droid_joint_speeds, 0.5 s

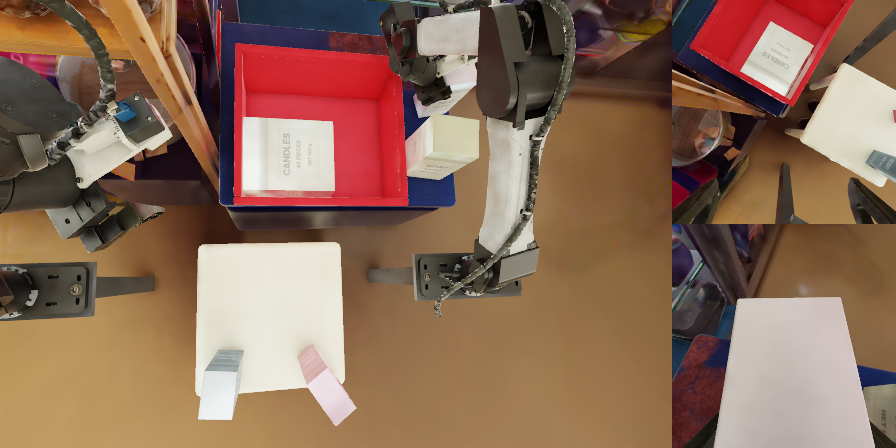R joints 14 146 90 -34 50 92, 440 -395 529, 17 -75 -64, -98 -22 -1, 74. L joints -60 60 60 -60 0 0, 128 151 812, 25 -42 -87, -87 -50 0, 93. Camera 10 -2 1257, 14 -18 -97, -3 -98 18

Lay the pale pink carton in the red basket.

[0.00, 0.00, -0.01, 0.01, 0.00, 0.00, 0.32, 0.00, 0.00, 0.00, 0.00, 0.00, 0.00, 0.00]
